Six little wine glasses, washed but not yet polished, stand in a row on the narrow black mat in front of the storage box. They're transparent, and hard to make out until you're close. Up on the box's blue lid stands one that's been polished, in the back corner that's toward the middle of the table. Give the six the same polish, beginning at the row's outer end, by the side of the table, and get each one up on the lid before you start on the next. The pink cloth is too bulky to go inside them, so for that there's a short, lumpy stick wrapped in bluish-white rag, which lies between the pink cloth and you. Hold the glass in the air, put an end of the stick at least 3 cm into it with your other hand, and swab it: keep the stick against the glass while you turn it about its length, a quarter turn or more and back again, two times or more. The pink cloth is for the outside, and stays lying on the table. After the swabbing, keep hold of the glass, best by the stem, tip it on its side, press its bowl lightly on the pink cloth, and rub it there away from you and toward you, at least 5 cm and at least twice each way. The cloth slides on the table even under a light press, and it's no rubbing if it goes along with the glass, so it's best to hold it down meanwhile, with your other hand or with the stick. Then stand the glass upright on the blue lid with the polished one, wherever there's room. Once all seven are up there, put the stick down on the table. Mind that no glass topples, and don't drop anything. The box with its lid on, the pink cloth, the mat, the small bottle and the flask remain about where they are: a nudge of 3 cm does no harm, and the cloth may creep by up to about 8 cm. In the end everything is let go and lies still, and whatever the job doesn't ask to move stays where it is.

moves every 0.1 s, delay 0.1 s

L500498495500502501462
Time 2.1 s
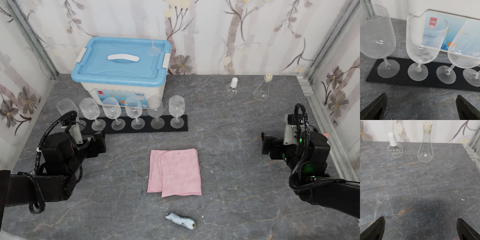C554 R579656356500547588600499501094 L422659357499543590599488507093

L500496490499504501462
L502490477499509503480
L504483468499514504500
L510482462499519506500
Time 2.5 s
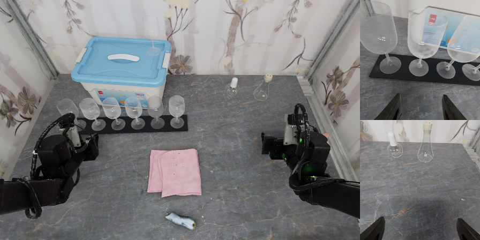C554 R579656356500547588600499501094 L421656352502544590599489503056

L517487461496523506500
L525497460493527507500
L530503460491529507500
L538508459490532508500
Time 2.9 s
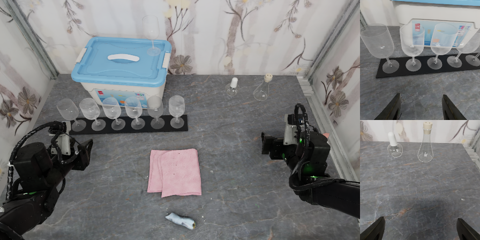C554 R579656356500547588600499501094 L424649342516543589599497484056

L544510459490535509500
L552509459490539510500
L557504460491542511500
L564499458493547512500
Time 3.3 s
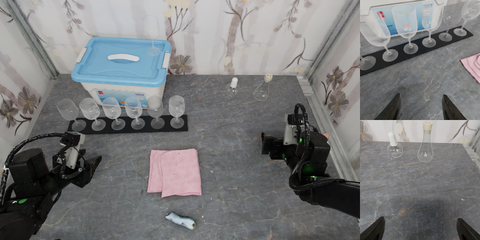C554 R579656356500547588600499501094 L437652330539555574588502452056

L567497454493550513500
L571498448492553514500
L572499444491556515500
L571501442491557516500
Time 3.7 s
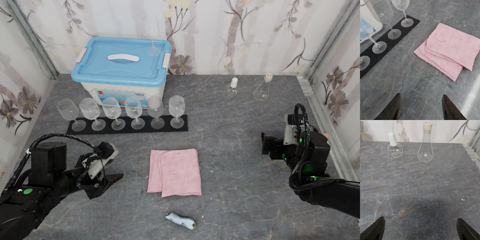C554 R579656356500547588600499501094 L459650317562566542550508414056

L568501441491556516500
L562505445492552515500
L555509451493547515500
L539521464495534512500
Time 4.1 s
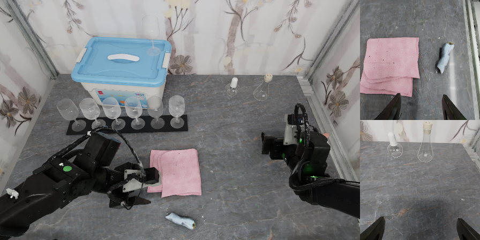C554 R579656356500547588600499501094 L483652300562578497492503400056

L527529474497523508500
L512527485499512504500
L508520495501505501500
L504510499
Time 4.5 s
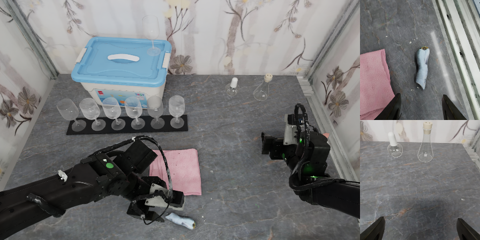C554 R579656356500547588600499501094 L489661293554583483473497404056

L503504499
L502501499
L501501498
L500502497
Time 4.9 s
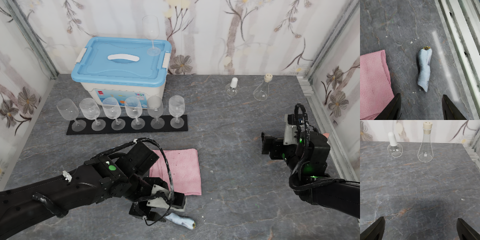C554 R579656356500547588600499501094 L490661294555582484473500404056

L500502496
L500502496
L500501497
hold
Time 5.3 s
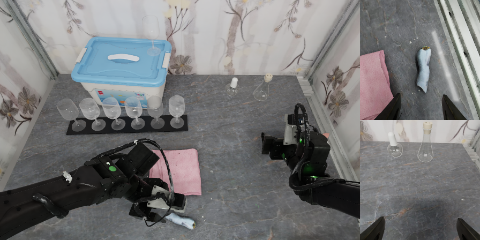C554 R579656356500547588600499501094 L490662293554582484472499404056

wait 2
L502504498
L504507497499501500500
L508516496
L512521496500502499500
L513524497
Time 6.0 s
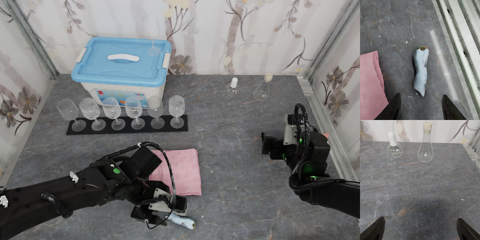C554 R579656356500547588600499501094 L491667291552583481470497405056

L513522500
L512516503502499498500
L510511505502499498500
L507505506502498498500
